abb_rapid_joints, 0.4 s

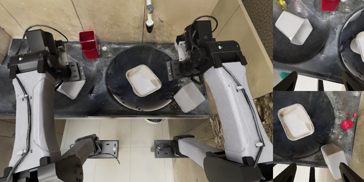R joints 6 75 82 -73 4 -4, 286 -169 234, 39 -2 -92, 15 -99 9, 77. L joints 15 71 74 -67 2 3, 275 264 215, 42 9 -90, 21 -98 1, 81. Camera -5 14 701, 40 -2 -92, -1 -100 2
T_ROB_R: MoveAbsJ [6.2,75.1,82.3,-73.5,4.5,-4.3], vmax, fine, tool0;
T_ROB_R: g_MoveTo 76.6;
T_ROB_L: MoveAbsJ [15.2,71.5,74.4,-67.0,2.4,2.5], vmax, fine, tool0;
T_ROB_L: g_MoveTo 81.1;

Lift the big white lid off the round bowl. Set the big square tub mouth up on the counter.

T_ROB_R: MoveAbsJ [19.5,78.8,74.0,-63.2,14.5,4.0], vmax, fine, tool0;
T_ROB_R: g_MoveTo 66.3;
T_ROB_L: MoveAbsJ [17.0,69.7,60.0,-49.3,-4.6,-7.8], vmax, fine, tool0;
T_ROB_L: g_MoveTo 73.7;
